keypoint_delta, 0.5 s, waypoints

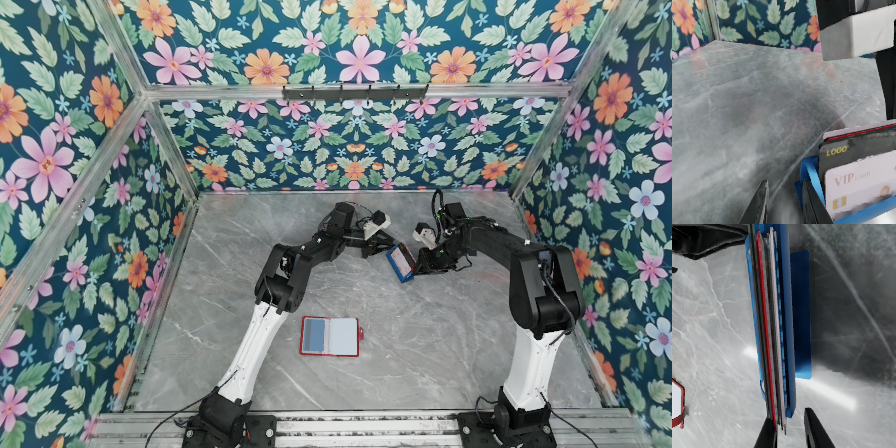R 232 853 502, -45 89 6, 86 41 29, 20. L 161 871 615, 97 25 3, 5 -8 -100, 25. Camera 907, -1 78 62, 100 1 0

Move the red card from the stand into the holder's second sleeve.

R499487492496497500503501506 L500500500500500495500501504
